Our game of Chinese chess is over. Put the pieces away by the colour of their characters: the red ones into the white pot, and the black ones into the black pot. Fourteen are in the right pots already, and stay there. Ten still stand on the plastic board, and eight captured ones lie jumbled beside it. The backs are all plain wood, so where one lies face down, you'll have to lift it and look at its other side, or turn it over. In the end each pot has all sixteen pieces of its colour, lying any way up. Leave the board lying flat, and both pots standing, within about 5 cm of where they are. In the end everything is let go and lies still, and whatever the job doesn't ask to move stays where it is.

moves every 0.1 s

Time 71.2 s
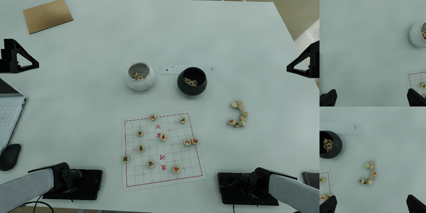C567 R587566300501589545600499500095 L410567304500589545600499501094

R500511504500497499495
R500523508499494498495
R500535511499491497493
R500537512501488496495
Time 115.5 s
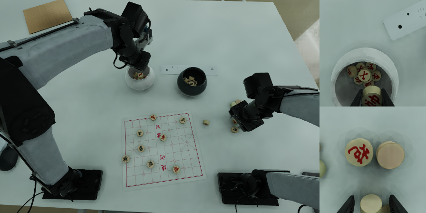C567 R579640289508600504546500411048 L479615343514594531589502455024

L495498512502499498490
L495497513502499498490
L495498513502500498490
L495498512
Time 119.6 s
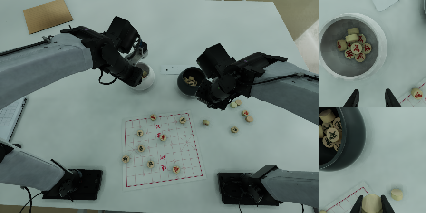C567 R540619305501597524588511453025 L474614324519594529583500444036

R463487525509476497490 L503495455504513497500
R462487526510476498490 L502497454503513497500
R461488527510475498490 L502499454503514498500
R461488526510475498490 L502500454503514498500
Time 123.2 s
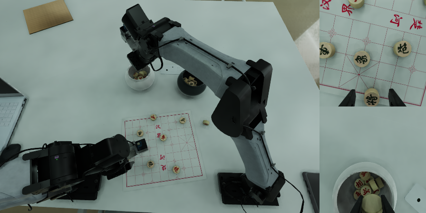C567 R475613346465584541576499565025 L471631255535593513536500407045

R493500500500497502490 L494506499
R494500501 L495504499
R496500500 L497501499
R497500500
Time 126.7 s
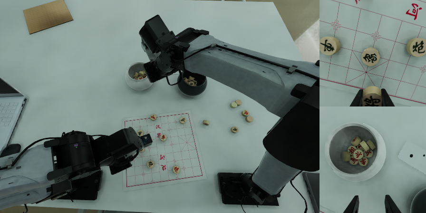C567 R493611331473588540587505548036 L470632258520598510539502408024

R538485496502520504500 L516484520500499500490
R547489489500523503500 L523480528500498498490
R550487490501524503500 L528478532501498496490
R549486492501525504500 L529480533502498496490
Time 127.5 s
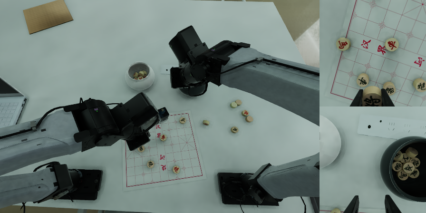C567 R518613322487590542599510510037 L485622276523596515546503411024

R552496491499526502505 L530486535502497495490
R551496492499526502500 L531487537502496494490
R552497491499526502500 L532487537503496494490
R554500489498526501500 L533487538503496493490
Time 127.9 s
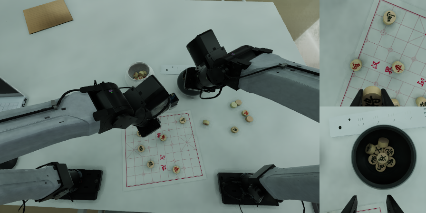C567 R532614320493590542598513487041 L494618285526595519549503413024

R554501488498525501500 L534487540503496493490
R553502489498525500500 L534489541503495493490
R553503489497524500500 L533490541503495493490
R553503489497523500500 L533491540503495492490
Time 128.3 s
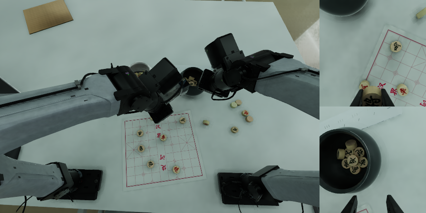C567 R546617318501592540592515464041 L503616296530593523553504415024

R553504489497523500500 L533491541503494492490
R552504488497522500505 L534492542503494492490
R551505489497521500505 L534493543503494492490
R550506489496520500500 L533495543503494493490
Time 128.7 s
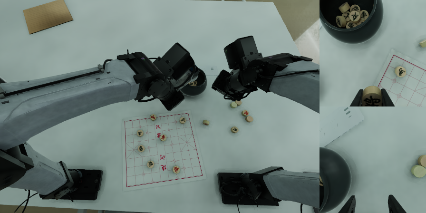C567 R561620316508593536582514445045 L513613307534590527557503418024

R549507489496519500500 L532496543503494493490
R545508489497517501500 L532497543503494493490
R542510489497516501500 L531498543503495494490
R536511491497513501500 L530500542503495494490
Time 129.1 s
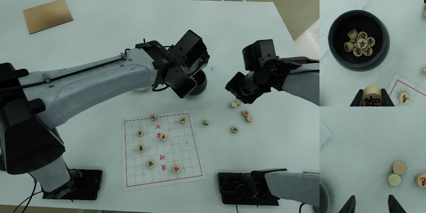C567 R575623315513594531571513431045 L524612318538587531560502420024

R531511494498512501500 L527502541502495495490
R521515493498508500500 L522504536501495496490
R514520491497504500500 L519506533501495497490
R507515491497502500500 L510506523500496498490
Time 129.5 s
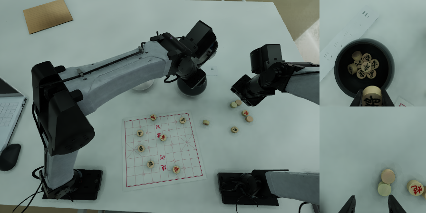C567 R581627314514595529566512426045 L532612327541584535563501422024

R506512493497502500500 L508507520500497499490
R505510494497502499500 L507506520500497499490
R505510493496502499500 L506505520501497499490
R506511491495502499500 L505507519500497499490
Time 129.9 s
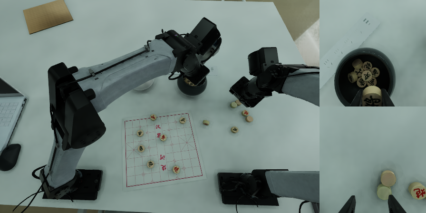C567 R581630314514595527566512426045 L535612330542584535564501423024

R506510491496502499500 L503509518
R506508491496502499500 L503507517
R506508490496502499500 L502509516
R506508491496502499500 L502509515500497500490
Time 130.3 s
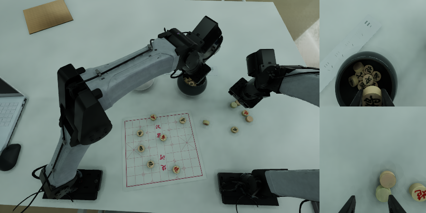C567 R581632313514596526566511426045 L537612333542584536564501423024

R505507491496502499500 L502508515
R506507490496502499500 L502508515
R506507490496502499500 L502508515
R505506490497502499500 L502508515
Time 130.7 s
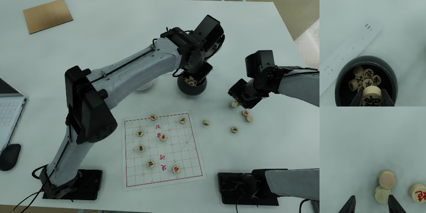C567 R581633313514596525566510426045 L538612334542583536565500424024

R506505491497502499500 L501509515
R506504492497502499500 L499509513
R506503492497502499500 L498508512
R505503492497502499500 L497508511
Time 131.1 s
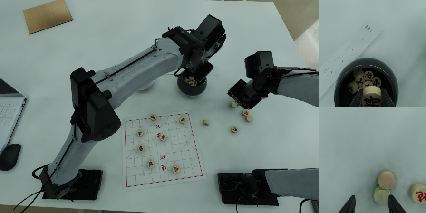C567 R581634313514596525566510426045 L539612335542583536565500424024

R505502492497502499500 L497508511
R505502492497501499500 L497507511
R504502493497501499500 L498508511
R503501494 L498507510
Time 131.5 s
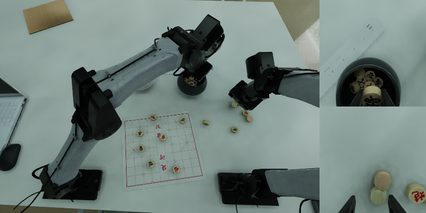C567 R582634312514596523565508425045 L538614336541584536566500425024

R501500497 L500504507
L501500504
L503496502
L503496501
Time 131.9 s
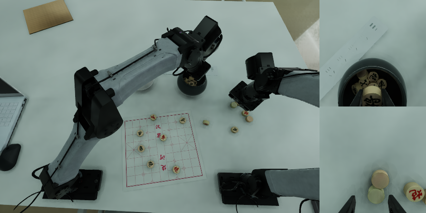C567 R582634311514597521565507425045 L538615338540584537566501425024

L502497500
L501499500
L501499499
hold
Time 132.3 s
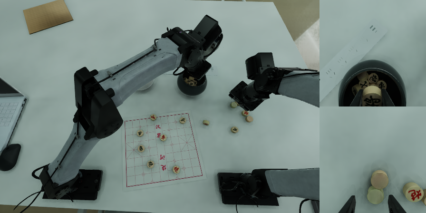C567 R582634311515597521565507424045 L538614338541583537566501425024

hold
R500506499499500500500 L500506498499501501490
R501512497496500500500 L500513498498501502490
R501516495495500500500 L500519498497501503490
R500518495494500500500 L500525498497501503490
R500514496496500500500 L499528498496501504490
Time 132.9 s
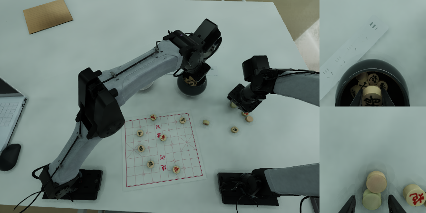C567 R582639309515598516565502424045 L538618338540585536566501425024

R500511497497500500500 L498527497496501504490
R500508498498500500491 L498524497497501504490
R500507498498500500491 L498520497497501503490
R500506498498500500473 L499514497498501502514
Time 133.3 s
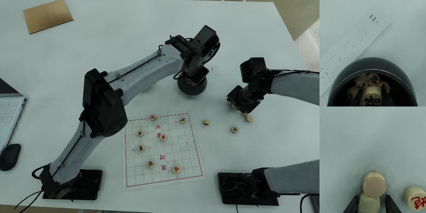C567 R582641308515598513565500424032 L538623338538586534566501425026

R500505499499500500477 L499511497498501502512
R501505498498500500488 L499497498500501500509
R501505498498500500490 L500483498501501498500
R500498498498500500490 L496469496502500497500
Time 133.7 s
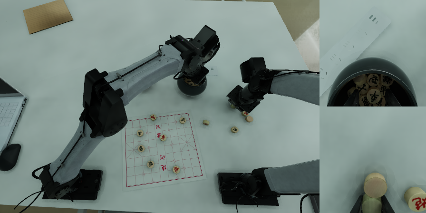C567 R582641309515598514565501424025 L538623338538586534566501425036

R500491498498500500490 L492455493502499495500
R500487498 L490448492502499495500
R495478499501497505490 L482446485499496492500
R490470499503493511490 L474452479496494491500
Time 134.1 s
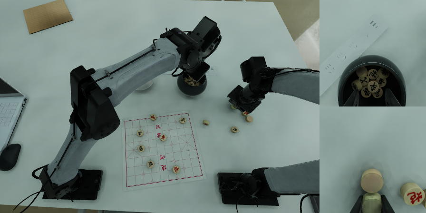C567 R582639307514598511566499425025 L535614335539585535568499427036

R485466498504489517490 L467464471493491490500
R481467499505486521490 L470468471493490488500
R478473498504484524490 L474473469493489486500
R476477496504482525490 L478476468493488484500
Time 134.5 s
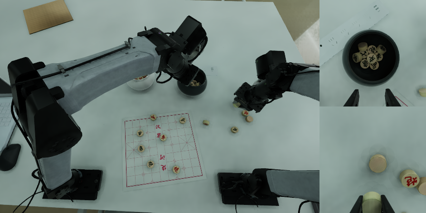C567 R579631306495599514572513431025 L524610325541586532575488435036

R475476496505482526490 L480480466492487484500
R473474497506481526490 L482482466492487483500
R472472498507481527490 L485485464492487483500
R471472498508481527490 L487488461491487483500
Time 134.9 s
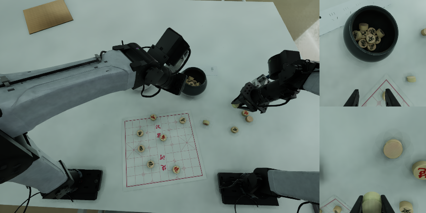C567 R575627304472595513576530442025 L515609314546584530581474448036

R471474497508482526490 L490492461491486483500
R471475496507483525490 L494495458491487483500
R473477497507485522490 L497499457491487483500
R476479498506487520490 L499502458491487483500
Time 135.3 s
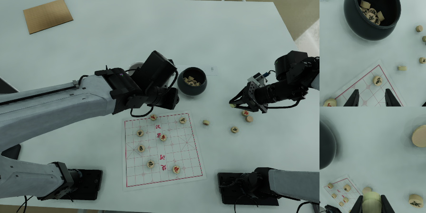C567 R569623302453587512576547455025 L510612301551581528584460463036

R479483497504490517490 L501505461491487483500
R481485498504492515490 L502508463491487484500
R483487499503494512490 L504509466491487484500
R485488500503496510490 L505510469492488485500
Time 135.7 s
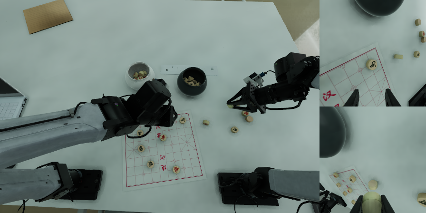C567 R566621300444583510574554461025 L510620288557578526582447479036

R487490500503498508490 L506508475494489486500
R487490500502498507490 L506507480496489488500
R489491500502499506490 L506504485498491489500
R490491500502499505490 L506502488499492490500
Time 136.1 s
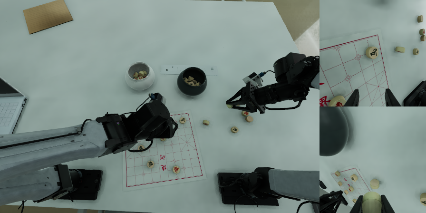C567 R565620300443582510573556461025 L511625281561575526579440489036

R490492500502499505490 L504498493500494492500
R491492500502499505490 L503499494500495494500
R491492500502499505490 L502501494500496495500
R491492500502500505490 L500503493499498497500
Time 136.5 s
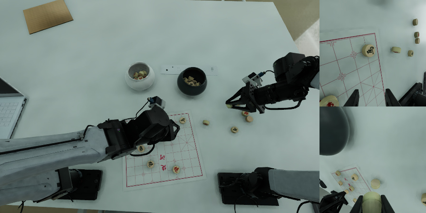C567 R564620300442581510573557462025 L512626279564571528576435494036

R492492500502500505490 L498505492499498498500
R495494500502500504490 L498507492
R497496500 L498508492
L498508493
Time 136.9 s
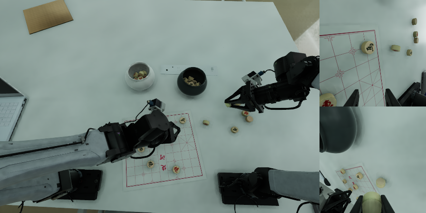C567 R562618301439579511571560463025 L513626278565570528574433495036

L497509494
L497510493
L496511492
L496509493
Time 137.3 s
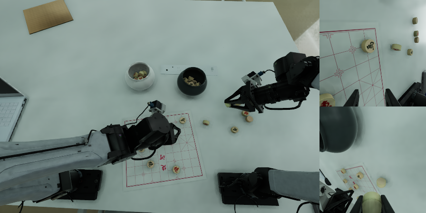C567 R562618301439578511571560463025 L513628277565570529574433495036

L496507495
L496506496
L496506496
L495506496
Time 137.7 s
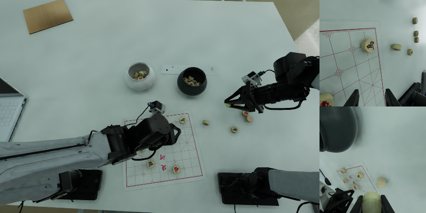C567 R562618301439578511571560463025 L513628277566570529574433496036

L495506496
L496505496
L498502498
L499501499
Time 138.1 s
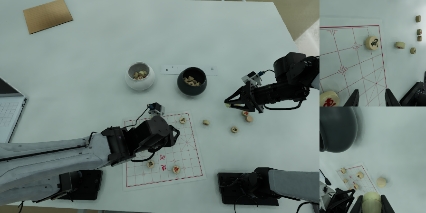C567 R562618301439578511571560463025 L512629276565571529575434495036

hold
hold
hold
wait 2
R489498503502498498490 L496493493503506502500
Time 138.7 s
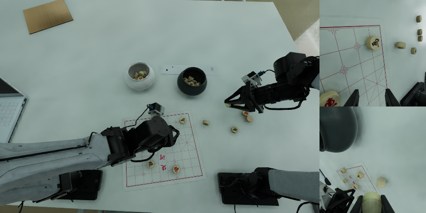C567 R562618301439578511571560463025 L512629276564571529575434495036

R478495507504495497490 L491487486505512505500
R467494511507493495490 L488480481508518508500
R464493516508493494490 L488475479509521509500
R465494521510494493490 L488476479509523511500
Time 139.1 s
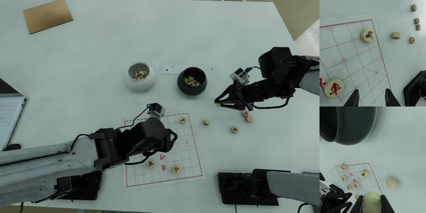C567 R551617300441580507577559475025 L509624272564572526577439479036

R466493525511495493490 L490477480509525512500
R466491530514495493490 L490477481509525512500
R465490533515494493490 L490477481509526512500
R465493534515494493490 L488479480509526513500
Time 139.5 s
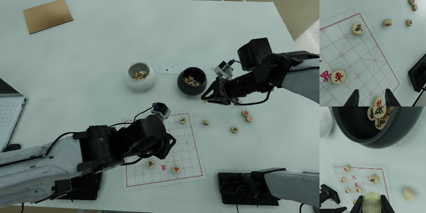C567 R540615304444583509582556488025 L507618268561576520576449460036

R464495534515493492490 L488479479510526513500
R464499534515493492490 L487480478510526512500
R464499534515493492490 L485480477509526512500
R464498536516492492490 L484484477509525512506
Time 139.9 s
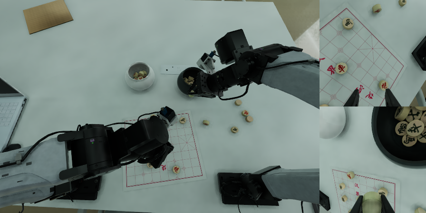C567 R526614310450585513586550507025 L505613262555582514568465435037

R463498537517492492490 L483487476509525511506
R462498537517491492490 L482495476509525511500
R462499536518490492490 L481501478510525511500
R461499536518490492490 L484507482510524511500
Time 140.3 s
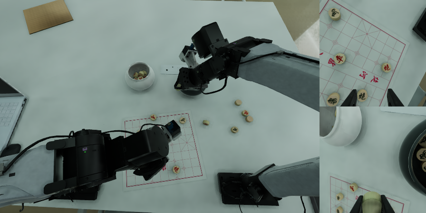C567 R514613317454587518588541524025 L501613255549587508553478418041

R461500536518489492490 L485511485511524511500
R461499536518489493490 L486518488511524511500
R461500537517489493490 L485525489511524512500
R461500536517489493490 L485530491510522512505
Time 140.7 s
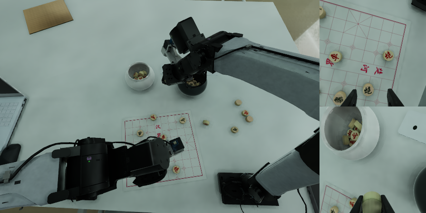C567 R502613324458587524586530541025 L497618251542590507533492406042

R460500536517489493490 L487530493509520511505
R460502534516489492490 L491525496506514507500
R460502534516490492490 L494520498503509504500
R463504532514491493490 L496516499501505503500
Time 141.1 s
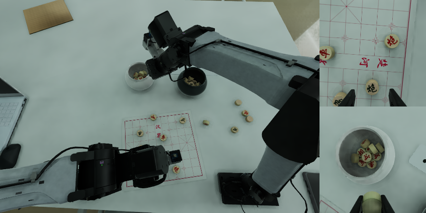C567 R489612333459586531581518555025 L494627249535593507521500402046

R467505529513492493490 L498514499500502503500
R472506527511493494490 L498512499500501503500
R474506525510494494490 L497511499499501504500
R478506521508495495490 L496510498499501503500
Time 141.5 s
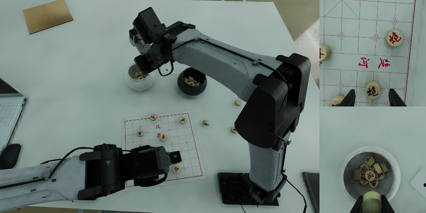C567 R481612339460585535577510563025 L494630249533594508520501402046

R480506518507496495490 L496509498499501503500
R487507513504498496490 L496506498
R488508512504499497490 L497505498
R489508512504499498490 L497506498499500503500
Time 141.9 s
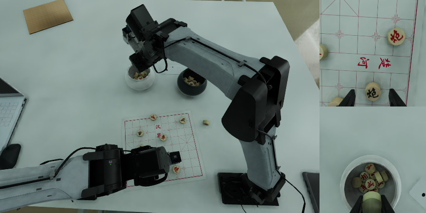C567 R477612342462584537574504567025 L493632249532594507520501402046

R490508511503500498490 L496506498499500503500
R488508511503499499490 L496505498499500503500
R488508511503499499490 L496503499
R489508509503500499490 L497502499
